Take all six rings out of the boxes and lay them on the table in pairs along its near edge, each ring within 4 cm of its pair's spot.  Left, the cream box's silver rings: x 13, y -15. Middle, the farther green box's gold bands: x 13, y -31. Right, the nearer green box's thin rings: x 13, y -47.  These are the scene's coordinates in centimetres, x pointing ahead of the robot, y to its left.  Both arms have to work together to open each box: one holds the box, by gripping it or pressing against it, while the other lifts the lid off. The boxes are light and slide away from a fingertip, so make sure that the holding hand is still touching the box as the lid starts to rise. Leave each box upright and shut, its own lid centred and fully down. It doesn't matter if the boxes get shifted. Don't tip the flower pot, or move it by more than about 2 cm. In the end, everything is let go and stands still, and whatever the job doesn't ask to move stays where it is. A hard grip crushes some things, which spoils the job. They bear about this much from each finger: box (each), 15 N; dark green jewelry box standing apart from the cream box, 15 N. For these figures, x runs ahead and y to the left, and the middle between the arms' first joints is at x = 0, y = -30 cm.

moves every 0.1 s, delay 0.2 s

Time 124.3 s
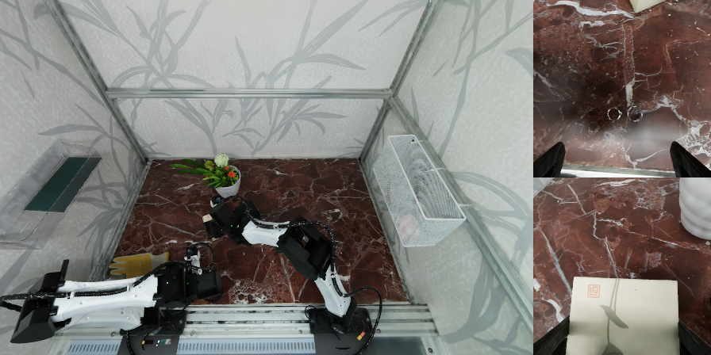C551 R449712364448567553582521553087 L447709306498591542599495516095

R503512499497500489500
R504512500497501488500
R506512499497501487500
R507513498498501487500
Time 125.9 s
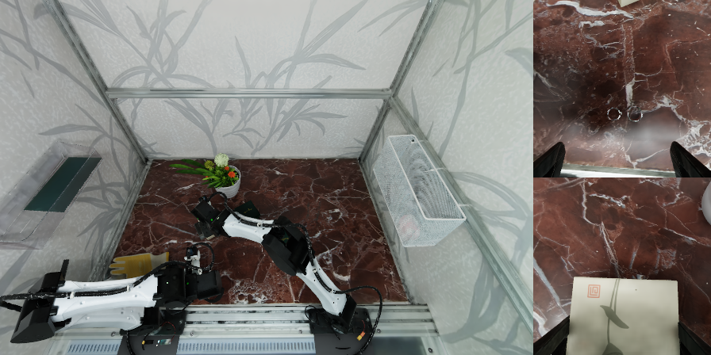C551 R444719365466581548585504552087 L447709306498591542599495516095

R511504499500499494500
R511504499500500494500
R511504499500500494500
R510503499500500495500
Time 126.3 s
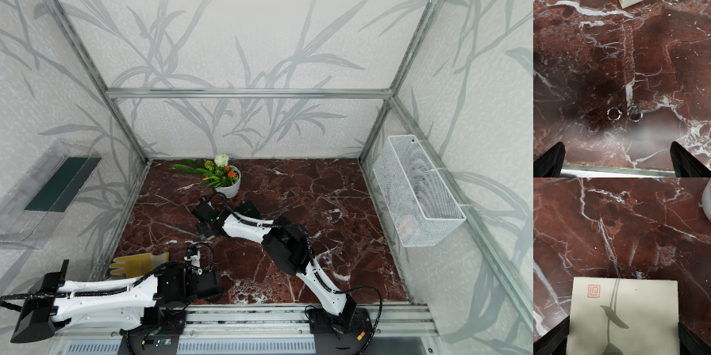C551 R444719364467581548585504552087 L447709306498591542599495516095

R509503499500500496500
R507502499500500497500
R506501500
R504501500
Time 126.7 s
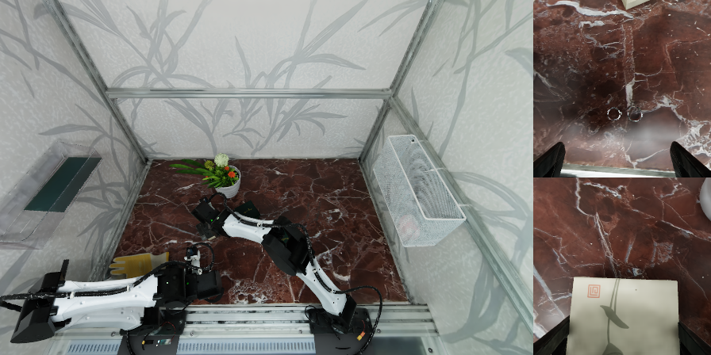C551 R445720364469582548585501553087 L447709306498591542599495516095

R503500500
hold
hold
hold
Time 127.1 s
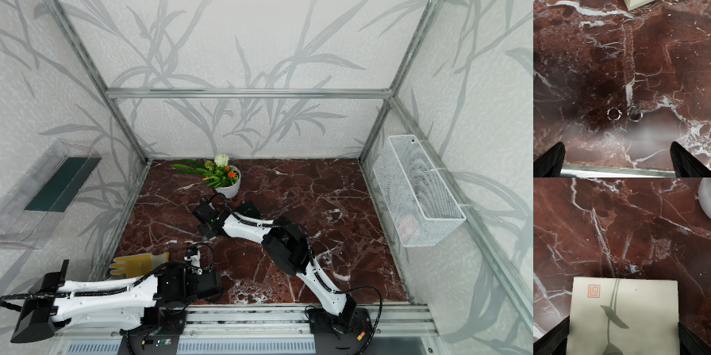C551 R446720364471583548585499553087 L447709306498591542599495516095

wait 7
R500498499500500500514
R500497499500500500509
R499494500500500500506
R497489502
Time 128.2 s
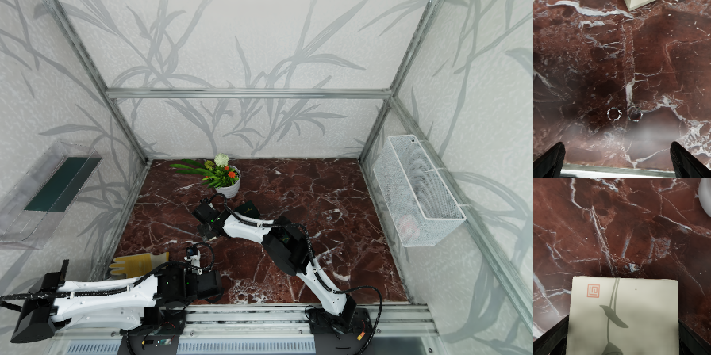C551 R447721364471583548585499553092 L447709306498591542599495516095

R495482504
R493474505502500503500
R491463506503500504500
R491456506503500504500
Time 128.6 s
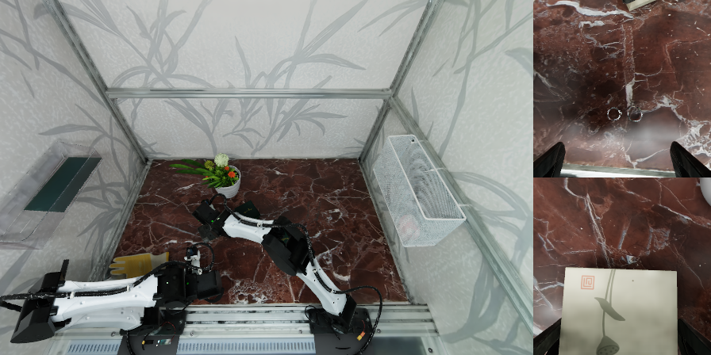C551 R448721363474585546585497553094 L447709306498591542599495516095

R493452505502500504500
R497452505502500503500
R511460510497500506500 L504500508501507500500
R522469516491501509500 L509499516502514499500
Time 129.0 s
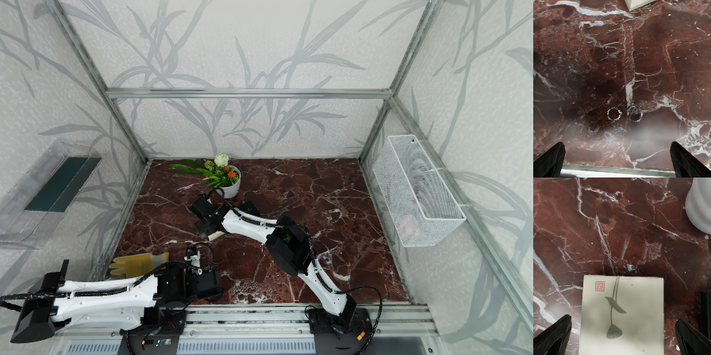C551 R447712364472584547585498553094 L447709306498591542599495516095

R521480516491501509500 L508499516502513499500
R525490519489501510500 L513499524502517499500
R524499514486498511500 L517501530502520500500
R517501509487497511500 L517501529502518501500
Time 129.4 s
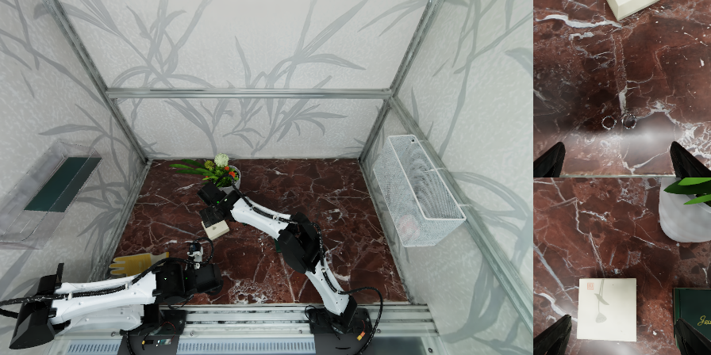C551 R454702369469584544587507549094 L449708309502590543599494508095

R515497510487497513485 L522500532503520500500
R516494512487497514485 L527497535503521498500
R517493511487497514491 L529494541504521497500
R520494512487497514483 L531493544505522496500
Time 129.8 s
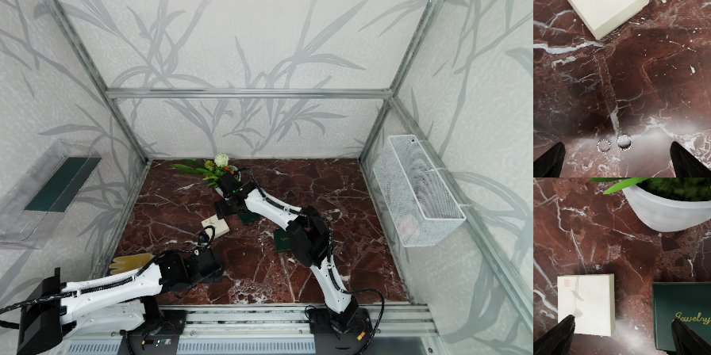C551 R463704374463587532587520546084 L451710318506591542600496494095

R521495511486497514484 L533493544505523496500
R519496509486496514492 L532492544505522496500
R519498509486496515483 L532491544506522496500
R518500509486496515484 L532491545506522495500
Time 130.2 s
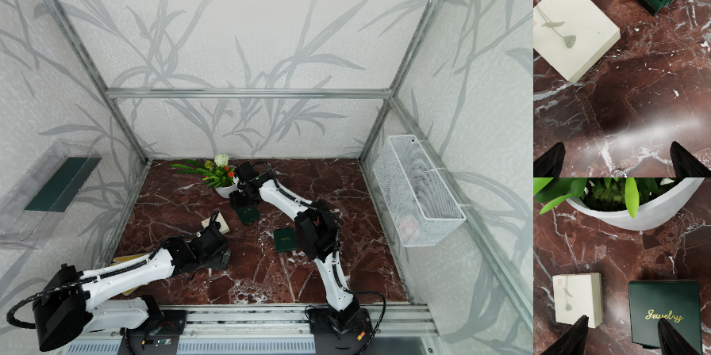C551 R472704379454586522585535540064 L458709330513590541597497477095

R517503510486496515491 L530492544506521496500
R517508510486497515484 L530492544506521496500
R517515510485497515484 L530492544506522496500
R517519508484496514491 L528491544506521496500
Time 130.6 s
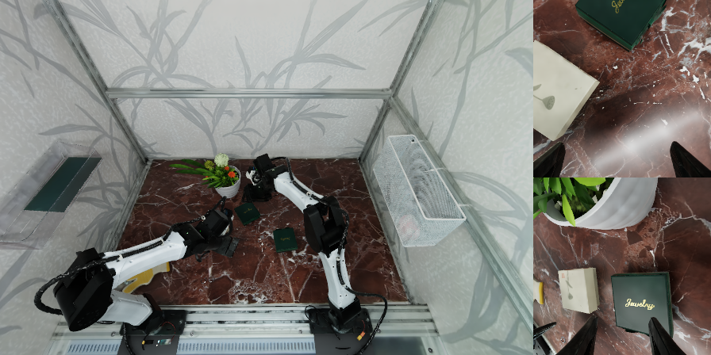C551 R482702384444582512580549534044 L465709343521590539592496461095

R517522506484496514483 L528492544506521496500
R516523504484496515484 L527492544505521496500
R515523501484497515492 L527493542505520496500
R510522499485497515484 L524494539505520496500
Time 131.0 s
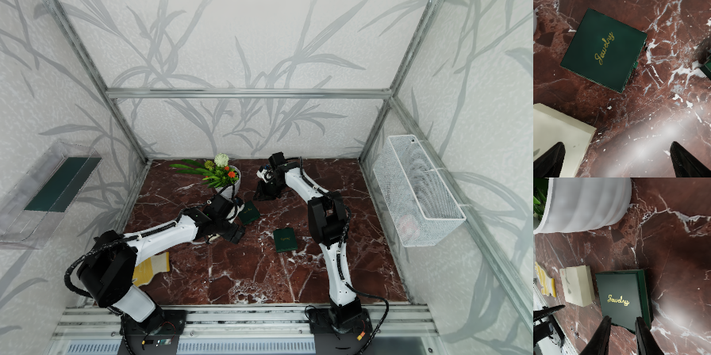C551 R490707387436577502575561525020 L472708356528589537583497445095

R505520497486497514484 L520496532504519497500
R501517496488497514500 L517497526503517497500
R499514497490498513500 L513499521502514498500
R498510498492498511500 L510500514501511498500
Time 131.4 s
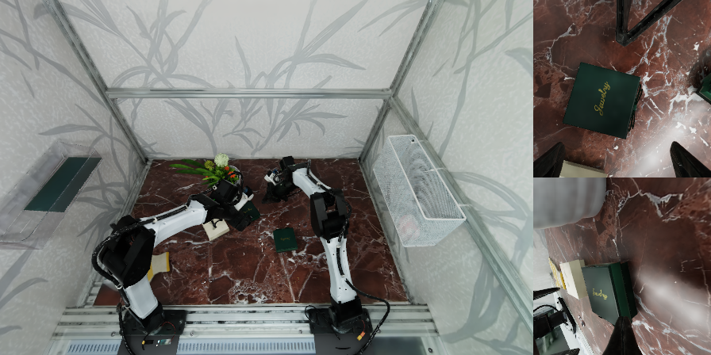C551 R496713387429570492569571515000 L478706368536586535573498432095

R497507499494499509500 L507501512501511498500
R496506500496499507500 L506501510501510498500
R496505500497499506500 L506500511501510498500
R496506501497499505500 L506500511501510498500
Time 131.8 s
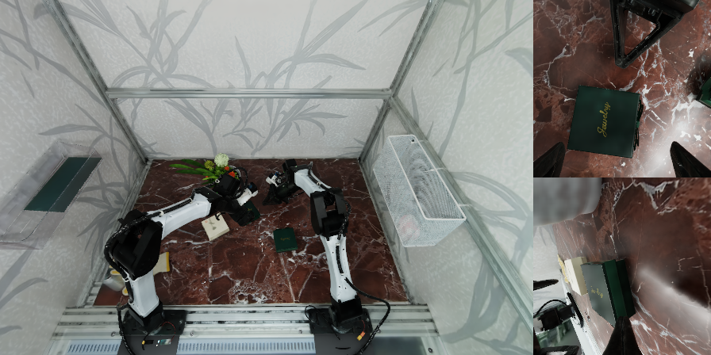C551 R496715387425565488564576512000 L481706373540586532566498425095

R497507500497499505500 L506500510501510498500
R497507501497499505500 L505501510501509498500
R498506501497499504500 L504502508501508498500
R499504501498499502500 L503502506500506498500
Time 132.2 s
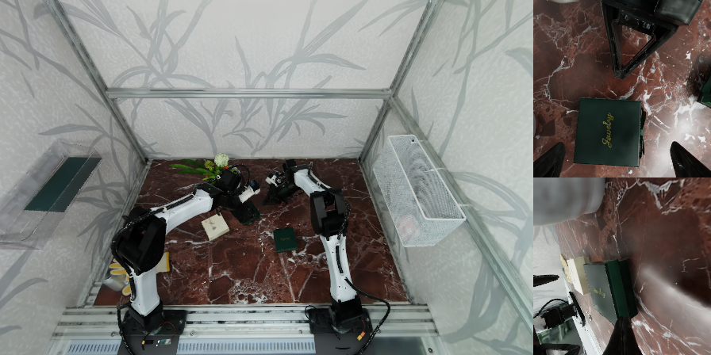C551 R496715387424564487563577512000 L483705376542586530559499420095

L501502504500504498500
R499497500 L501501504500503498500
L501501504500502498500
L501501504500502497500
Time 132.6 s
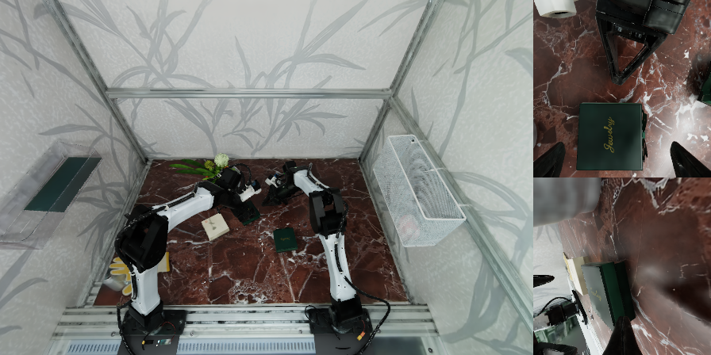C551 R495716387423561485561579510000 L483705376543586528556499417095

L500501504
L501501503
L502500502
L503499501
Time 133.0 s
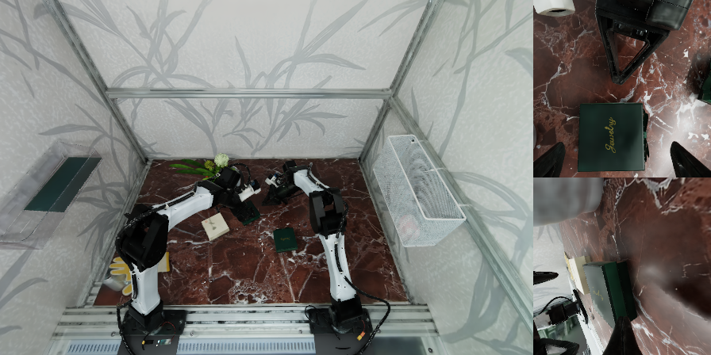C551 R495716387422561485560579510000 L483706377544585527555498416095

L502499501
hold
hold
hold
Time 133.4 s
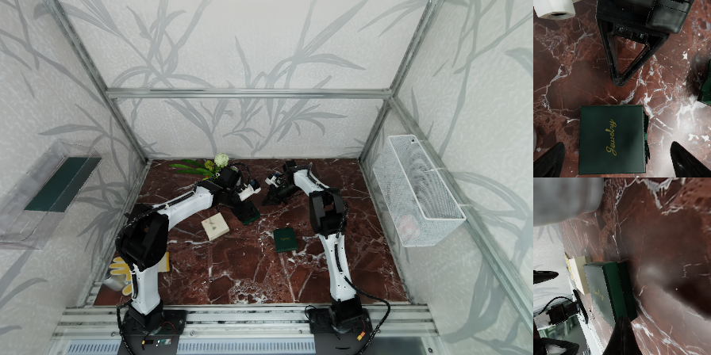C551 R495716387422561485560579510000 L483705378546585527554498416095

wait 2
L500501499
R496507499 L498508500
R492512498 L497513501500499501500
R490516498 L496517502
R490519496 L495519502
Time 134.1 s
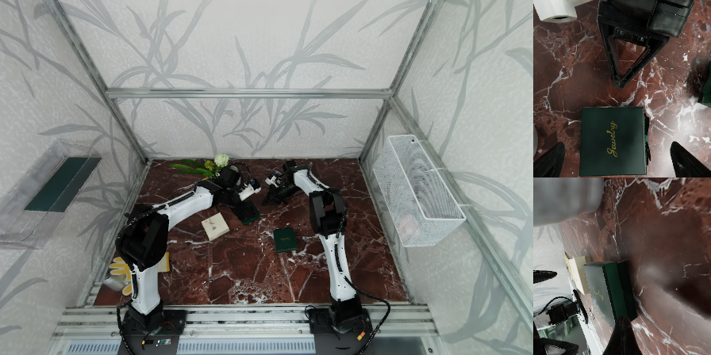C551 R495716387422561485560579511000 L484705378546584528554498416095

R490519495 L495517503
R492519495 L495513504
R493518496498500499500 L494511504
R494517496 L494511504500498501500
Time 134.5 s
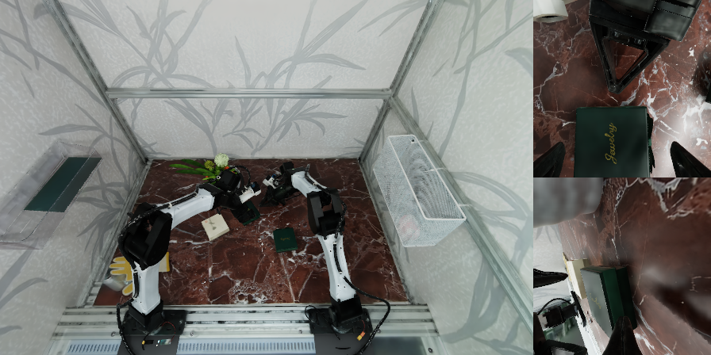C551 R493718387422561485560579512000 L484710378546584527554498416095

R494517496 L494513503
R495515496 L494512502
R496512496 L494510501
R498511496 L494507501
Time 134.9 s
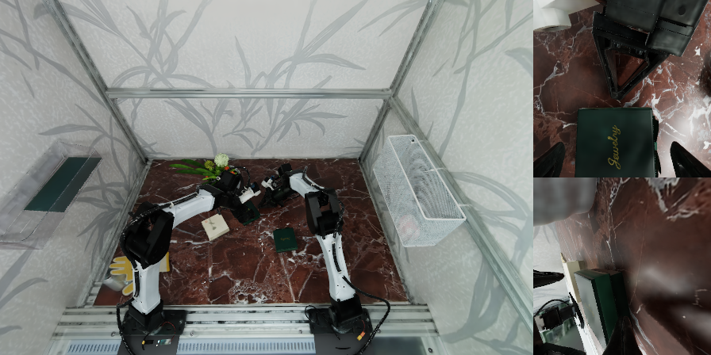C551 R491721387422561485560579512000 L483712379546584528554498416095

R499511496 L495505502
R499511496 L495505501
R499511495497501499500 L495505501
R499509496 L496504500
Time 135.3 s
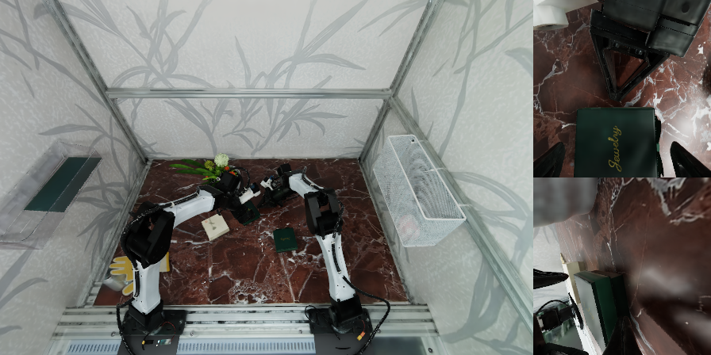C551 R490721387422561485560579513000 L483713379546584528555498416095

R499506497 L498502500
hold
hold
hold
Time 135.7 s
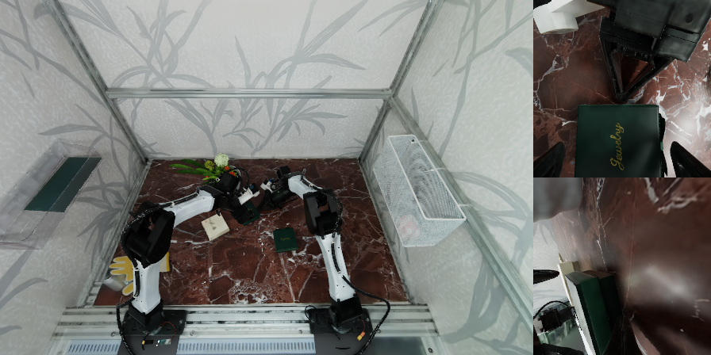C551 R490724386423561484560579510000 L482714379545585528555498417095

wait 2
R500498500500499500508 L501504499
R499498501 L502509498500499500500
R498498501 L502512499
R497498502 L503514499
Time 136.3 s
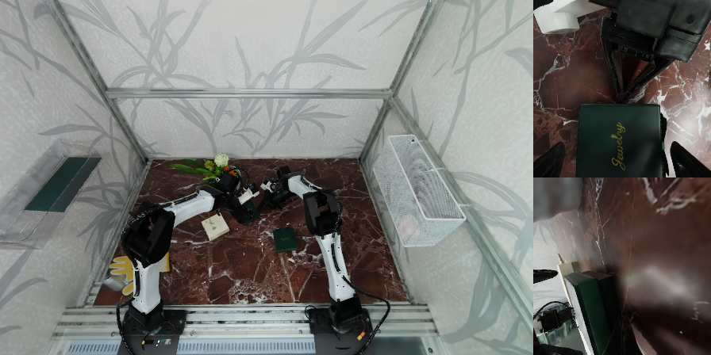C551 R490724386423561484560579510000 L482714379545585529556499417095

R497498502 L504508500
R497499502 L504506500
R496499502 L504505501
R496499502 L504504501
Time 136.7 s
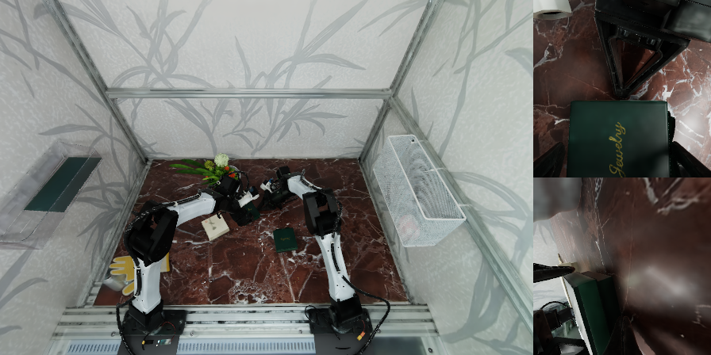C551 R490724386423561484560579510000 L481719379543586528556499417095

R496498501 L504503500
R496498501 L504501499
R496498501 L504499499
R497498501 L503499499
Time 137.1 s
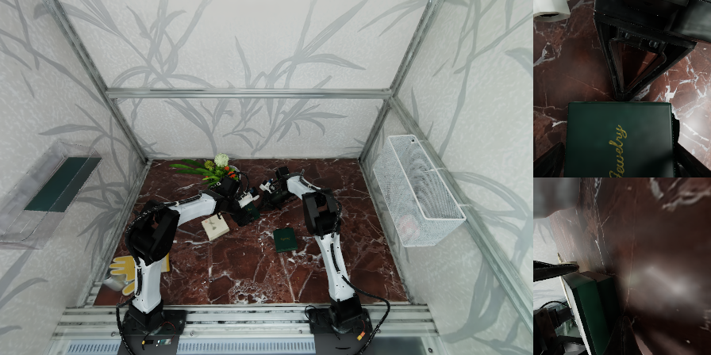C551 R489725385423561483560579510000 L481720379544585529556499417095

R497498501 L502499500500500499495
R497498501 L502499499500500499495
R497498501 L502500499500500499495
R497498500 L501500499499500500495
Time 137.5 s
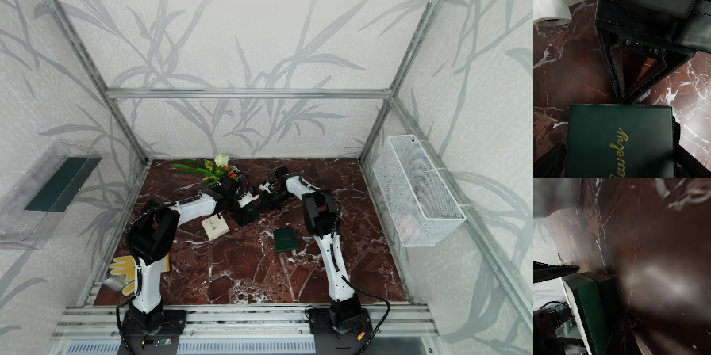C551 R488725385423561483561579510000 L481720379544585529557499418092

R496498499 L501499499500501500495
R496498499 L501499499500501500495
R497498499 L501499500500501500495
R498498500 L501499500500500500495
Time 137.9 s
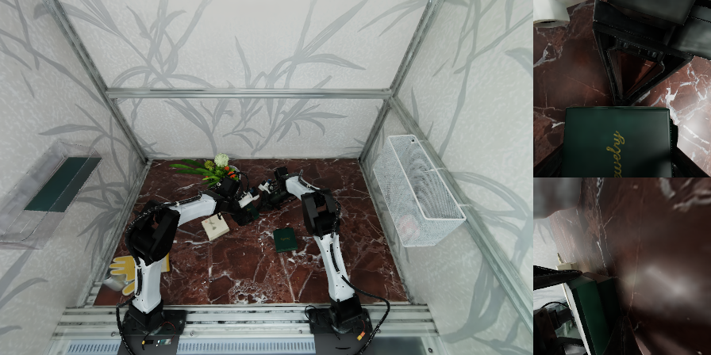C551 R488725385423561483561579510000 L481720379544585529557499418086

R498498499 L501499500500501500495
R498498499 L501499500500501500508
R498498499
R498498499
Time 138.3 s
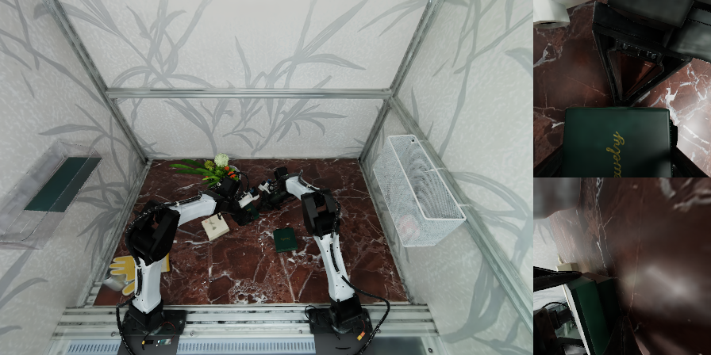C551 R488725385423561483560579510000 L482720379544585529557499418085

R499498499
R499498499
R499498499
R499498499
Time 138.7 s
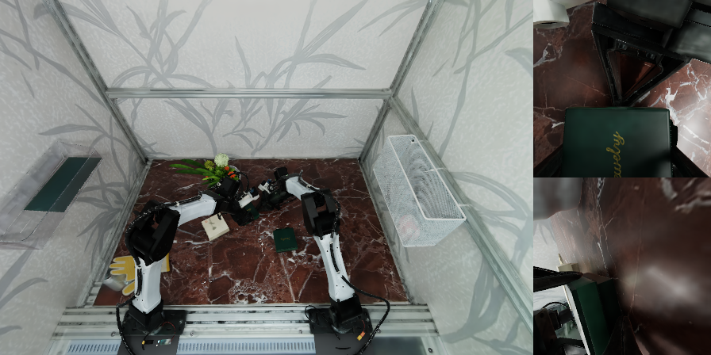C551 R487725385422561483560579510000 L481720379544585529557499418085

R499498499
R499498499
R500498500
R500498500
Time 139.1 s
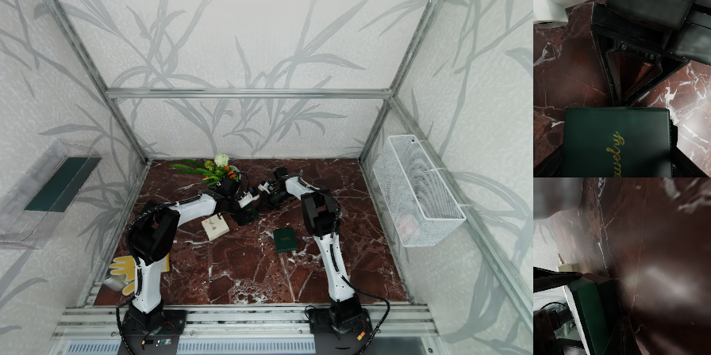C551 R487725385422561484560579510000 L481720379544585529557499418085

R500498500
R500498500
R500498500 L501497501
R499498500 L501494501501500499500
R499498500 L501491501502500498500
R499498500 L501487501503500498500
R499498500 L500484502503500497500
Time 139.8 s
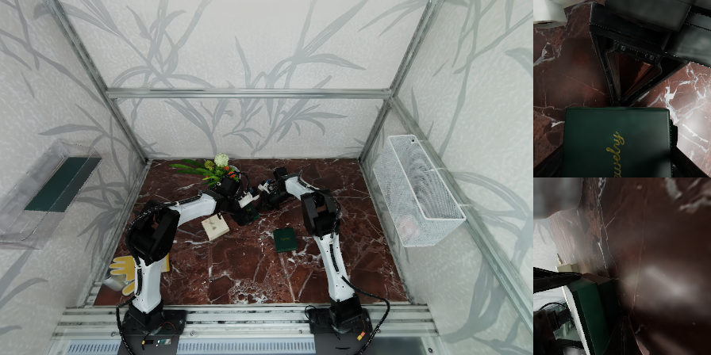C551 R487725385423562484561579511000 L481720379544585529557499418085

R498498499 L500481502504500497500
R498498499 L500476502505500496500
R498498499 L500472502506500496500
R498498498 L500466503507500495500
R498498498 L500464503508500495500
R498499499 L499466503508499495500
R498499500 L498470503507499496500
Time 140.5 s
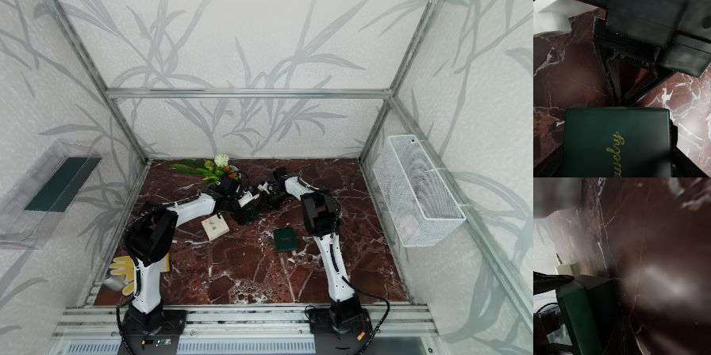C551 R487725384423562484561578510000 L482717379545584530556499417085

R499498501 L498474502506499496500
R501498502 L498477502506499496500
R501499502 L497477502506499497500
R501498502 L497476502506499497500
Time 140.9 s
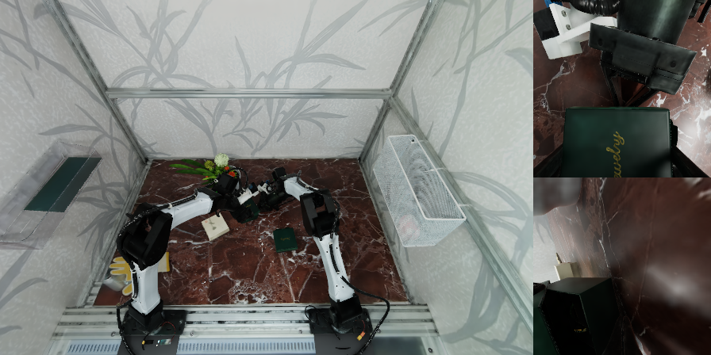C551 R486725384423562483561578511000 L482712380547582533556501417085

R502499502 L497477502505499497500
R502499502 L496480501505499497500
R502499502 L496483501504499498500
R502499502 L496484501504499498500
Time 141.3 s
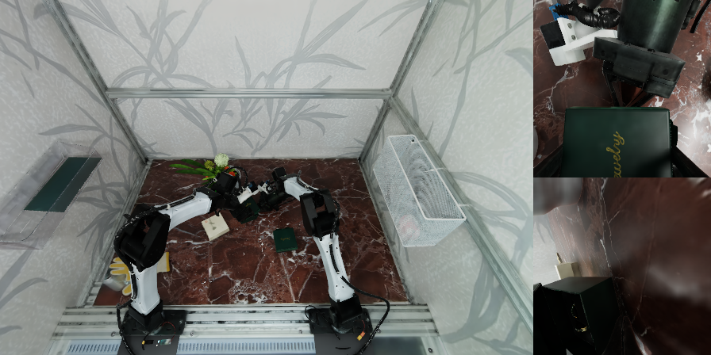C551 R486725384423562483561579510000 L482709380548581534556502417085

R501500502 L496485501504499498500
L496485501504499498500
L498486501504499498500
L498491501503499499500
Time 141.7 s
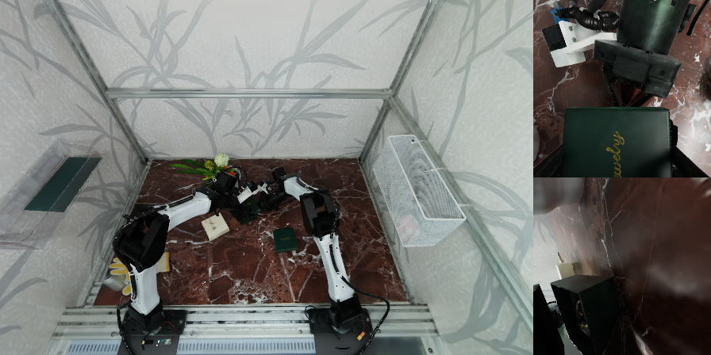C551 R486725383423561483560579510000 L482708379549580534556502417085

L498498501
L497504500
L498504500
L498503501
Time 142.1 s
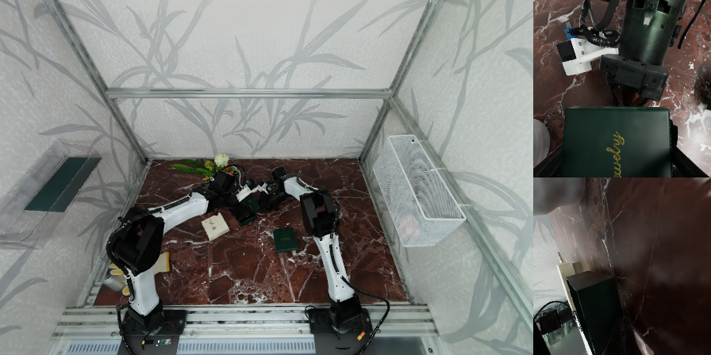C551 R486725383423561483560579510000 L482704380550578537556504417085

L498502502
L498502502
L499502501
L499502501
L499502501
L499502501
R504498502 L496495494499496500500
R507496505 L493489487499493500500
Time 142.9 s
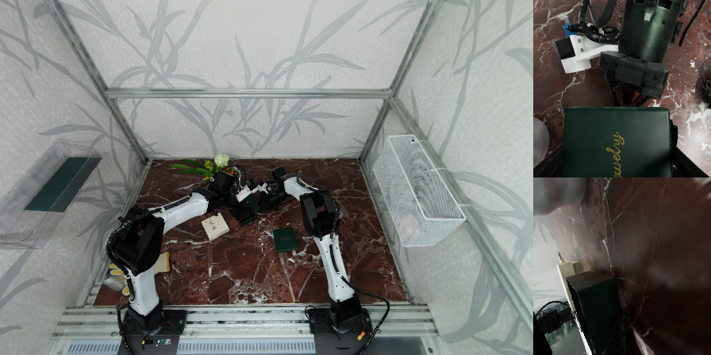C551 R486724384423561483560579511000 L482705380550578538556504417085

R509490506 L481483481499491500500
R510484506 L473474478501490499500
R509486503 L475475482501491499500
R507484500 L468484487500491499500
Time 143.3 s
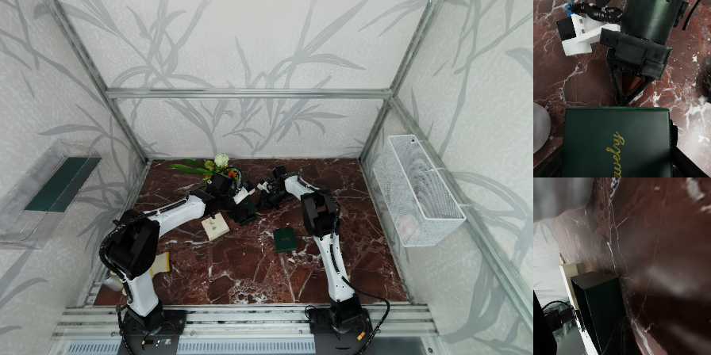C551 R487722385422561484560579511000 L478703376547579540560504420085

R505480499 L461494492498491500500
R505476500 L454502491496491501500
R505474500506500497514 L454501494497492500500
R506472499511500494512 L457500495498494500500
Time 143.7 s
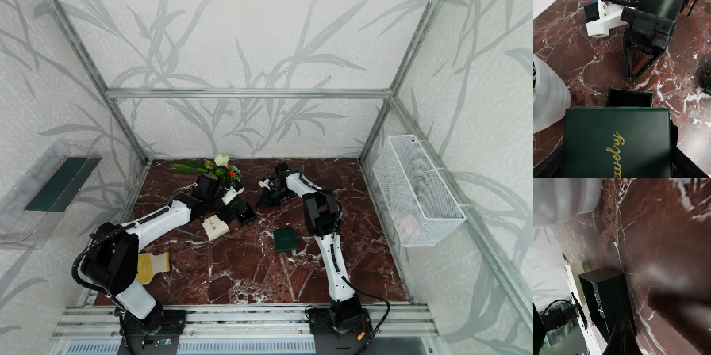C551 R488719386423561483560579510000 L468698373544577546567505426085

R506472498514501492506 L459501495499496499500
R504475496517501491511 L461504496499496499500
R503481493518501490512 L461505497499497499500
R501488492516501490507 L469503499499498499500
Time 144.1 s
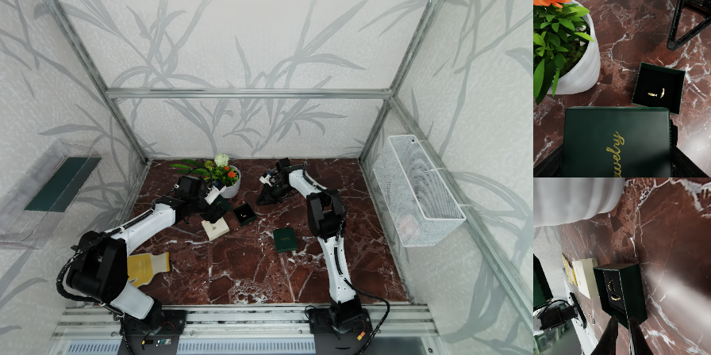C551 R490711385425565489563576516014 L452698373538578550576505435085

R499487490519501488512 L473502500500497499500
R500486490522502487512 L476502500500496499500
R497485487524503486518 L485501498
R493483489527503486513 L494498498
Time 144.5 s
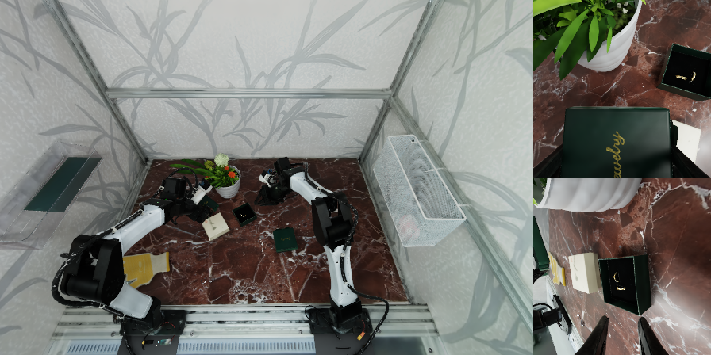C551 R491706380431573500570566528032 L439701374533579551581505441085

R486491496528504486519 L503495498502503498500
R482501502528504486512 L505495497502503498500
R481511510527505486518 L505495498502503498500
R482517516527506486513 L505496498501503498500
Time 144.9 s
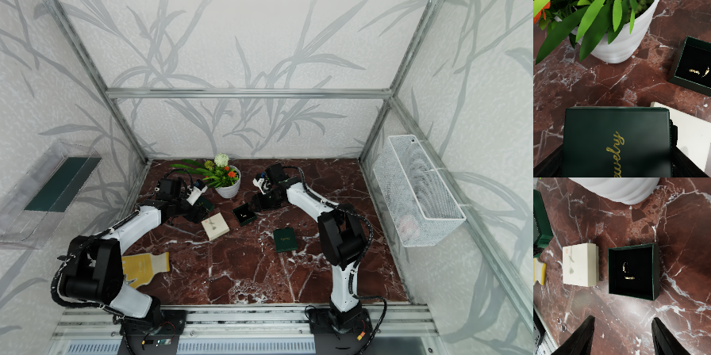C551 R487701373441579516576548544056 L435702374531580552583504444085

R490510518522507491507 L504496499501502498500
R492507521521507492524 L503498499
R493507521520506493524 L502499499
R492509519519505492513
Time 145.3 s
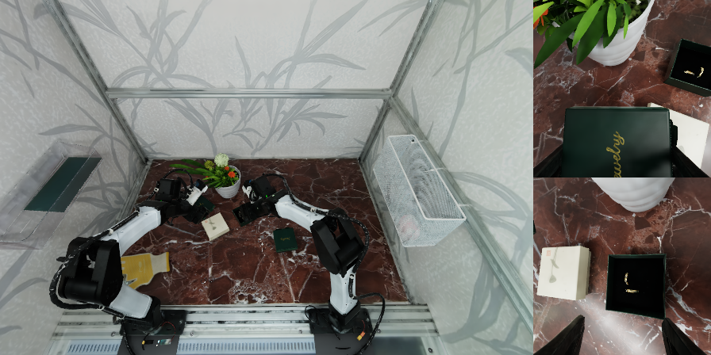C551 R481706372450580533580529552077 L436701374533579552582504442085

R493510514515504494500
R494512512513503494500
R497516512511503493500
R497518511510503493500
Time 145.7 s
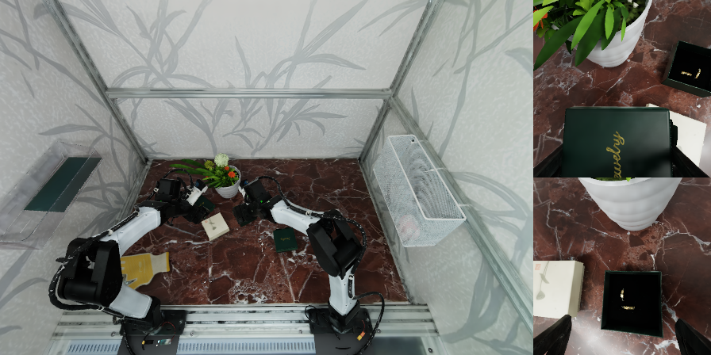C551 R478706375455576546583517553094 L436701374534578552581503442085

R496519509510502493500
R496518508510502493500
R496517509510502493500
R497514508508502494500
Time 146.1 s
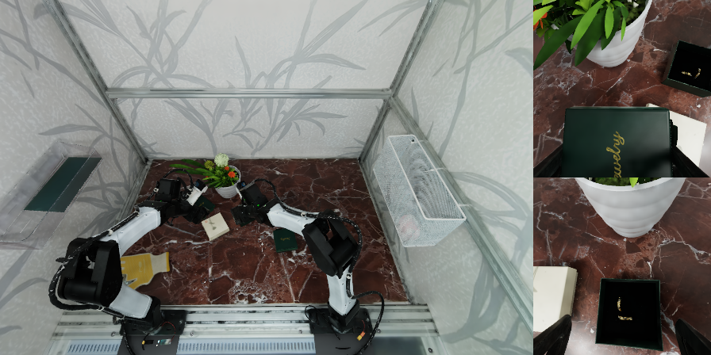C551 R477708377458574553584509553094 L436701374534578552581503442085

R499512507506502496500
R501511505504502497500
R502511505503502497500
R502512503502502497500
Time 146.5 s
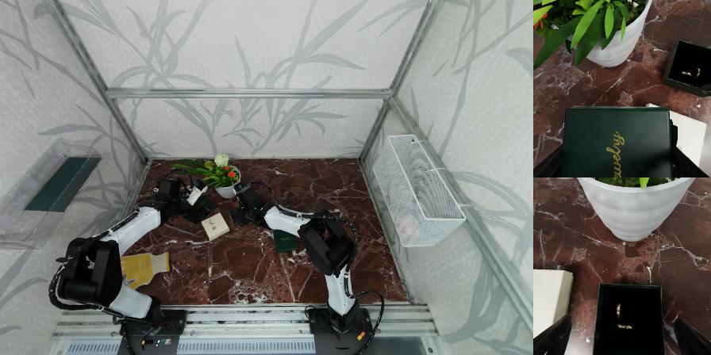C551 R475709378460572557584504554094 L436701374534578552581503442085

R502512503502502497500
R501511502501501497500
R500508501
R500502501
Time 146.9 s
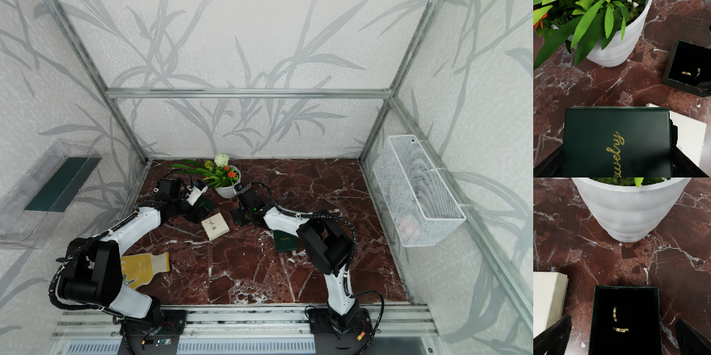C551 R476711379462571559585502553094 L436701374534578552581503442085

hold
R499498500
R499498500
hold
